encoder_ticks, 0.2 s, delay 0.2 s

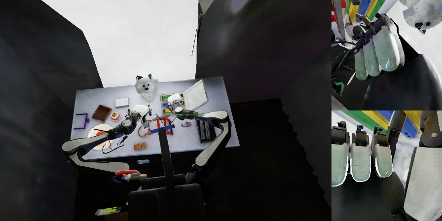R joints -31 -80 70 -81 -42 29, 505 -109 32, -4 37 -93, -100 -4 3, 24, tips 30 92 68, 35 45 74, 15 70 -3, 30 67 -19, 44 66 -31. L joints 14 -49 31 79 35 -39, 366 74 165, -7 -36 -93, 98 -21 0, 69, tips 4 -123 87, 4 -29 91, 16 -80 19, 36 -79 13, 54 -79 7. Camera -182 -5 1281, 48 -3 -88, -9 -100 -1
1699,1140,2840,1129,1568,2374,24,30,92,68,35,45,74,15,70,-3,30,67,-19,44,66,-31,2202,1488,2396,2944,2448,1609,69,4,-123,87,4,-29,91,16,-80,19,36,-79,13,54,-79,7

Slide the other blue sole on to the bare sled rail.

1703,1148,2840,1121,1551,2366,30,30,91,68,35,45,74,15,70,-3,30,67,-19,44,66,-31,2202,1488,2396,2944,2448,1609,74,4,-122,87,4,-30,91,16,-80,19,36,-79,13,54,-79,7
